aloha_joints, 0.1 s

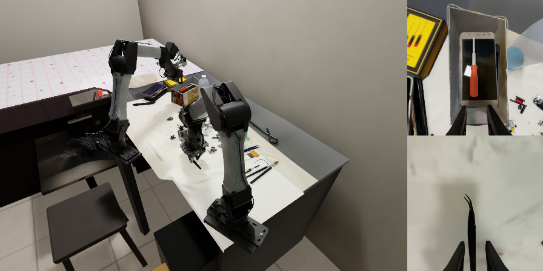R joints 63 106 63 -43 -1 -8, 145 -15 24, 2 7 -100, 95 -32 -1, 28. L joints 10 116 96 -38 6 9, 508 382 132, 53 0 -85, -1 -100 0, 27. Camera -391 -467 717, 62 47 -63, 60 -80 0
[0.168, 2.017, 1.668, -0.667, 0.096, 0.150, 0.28, 1.106, 1.844, 1.093, -0.751, -0.012, -0.138, 0.29]

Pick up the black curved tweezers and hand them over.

[0.176, 1.998, 1.669, -0.668, 0.104, 0.152, 0.28, 1.110, 1.845, 1.089, -0.742, -0.017, -0.145, 0.30]
